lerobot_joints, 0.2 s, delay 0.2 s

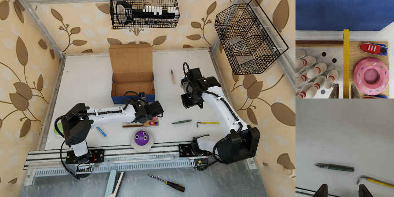R joints 11 70 61 -71 0 -5, 219 -263 144, 16 5 -99, 26 -96 0, 40. L joints -68 105 74 -47 -28 -65, 211 -17 76, 50 0 -87, -1 -100 -1, 17. Camera -141 -33 889, 48 -2 -88, -6 -100 -1
{"right_j1.pos": 10.6, "right_j2.pos": 69.9, "right_j3.pos": 61.3, "right_j4.pos": -71.4, "right_j5.pos": -0.5, "right_j6.pos": -4.6, "right_grip.pos": 43, "left_j1.pos": -68.4, "left_j2.pos": 104.9, "left_j3.pos": 74.1, "left_j4.pos": -46.8, "left_j5.pos": -27.8, "left_j6.pos": -64.9, "left_grip.pos": 18}

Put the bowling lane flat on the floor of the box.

{"right_j1.pos": 10.6, "right_j2.pos": 69.9, "right_j3.pos": 61.3, "right_j4.pos": -71.4, "right_j5.pos": -0.5, "right_j6.pos": -4.6, "right_grip.pos": 44, "left_j1.pos": -68.4, "left_j2.pos": 105.1, "left_j3.pos": 74.5, "left_j4.pos": -47.1, "left_j5.pos": -27.8, "left_j6.pos": -64.9, "left_grip.pos": 12}
